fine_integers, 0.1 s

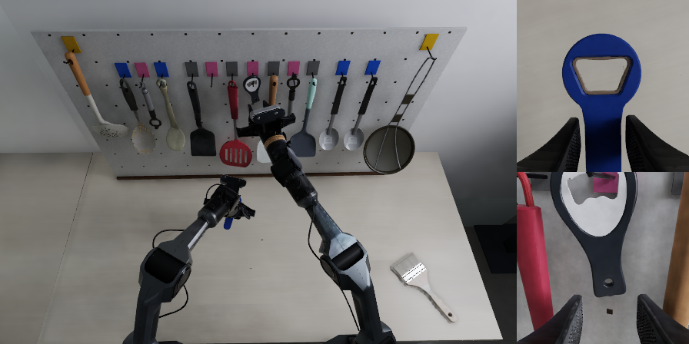R 581 -13 438, 96 29 -4, 29 -96 1, 38. L 426 77 109, 30 -2 -95, -26 -96 -6, 31. Camera -115 23 1181, 54 -3 -84, -4 -100 1
58050,-1310,43840,-21178,-3223,-20292,3813,42558,7695,10922,-30517,4278,-4790,3141

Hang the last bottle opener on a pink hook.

55065,-1611,44912,-20748,-3365,-20478,3954,42277,8501,19489,-29408,3892,-8789,0
